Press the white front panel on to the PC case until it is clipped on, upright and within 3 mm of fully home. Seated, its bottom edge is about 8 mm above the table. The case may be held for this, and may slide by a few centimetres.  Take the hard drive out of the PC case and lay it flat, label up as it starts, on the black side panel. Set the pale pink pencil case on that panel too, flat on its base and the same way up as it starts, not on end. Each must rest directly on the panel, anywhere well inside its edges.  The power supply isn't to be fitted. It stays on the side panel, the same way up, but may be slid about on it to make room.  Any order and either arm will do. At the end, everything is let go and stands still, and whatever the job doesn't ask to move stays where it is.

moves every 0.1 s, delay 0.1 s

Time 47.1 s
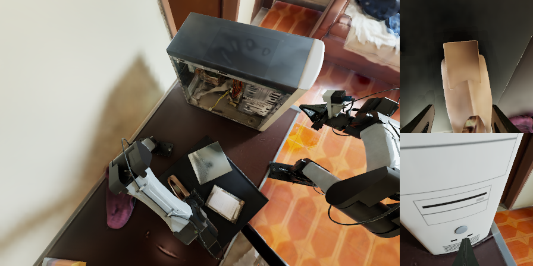C571 R586634321429530564567501574000 L469672224474596509427486433066

L509465493
L510462492
L509462493
L508473494497500498500
L507485495498500498500
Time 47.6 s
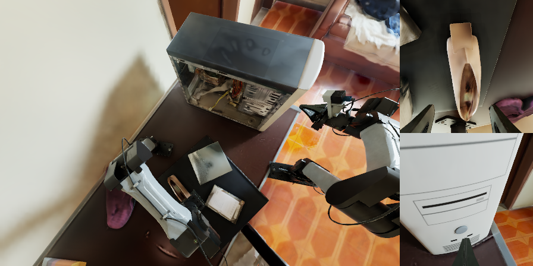C571 R586634321429530564567501574000 L471660224473596510427487433066

L503492497
L503493497
L503493497
L502493497
L502496498
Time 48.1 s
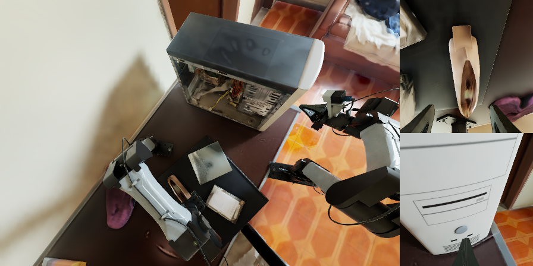C571 R586634321429530564567501574000 L472657223474596509427487433066

L501498499
hold
hold
hold
hold
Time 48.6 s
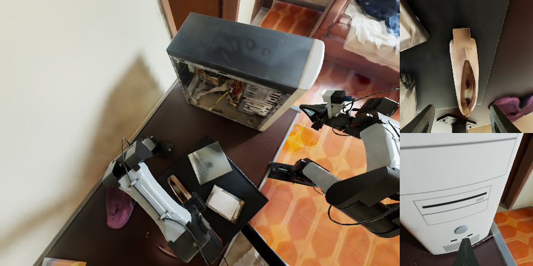C571 R586634321429530564567501574000 L472656223475596509427487433066

hold
hold
hold
hold
hold
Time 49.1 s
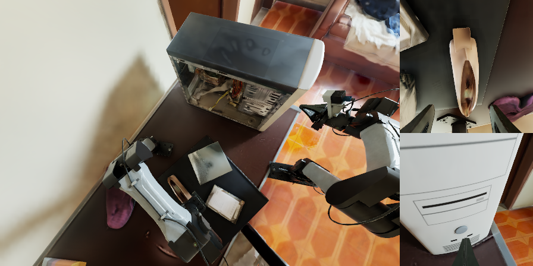C571 R586634321429530564567501574000 L472657223474596509427487433066

hold
hold
hold
hold
hold
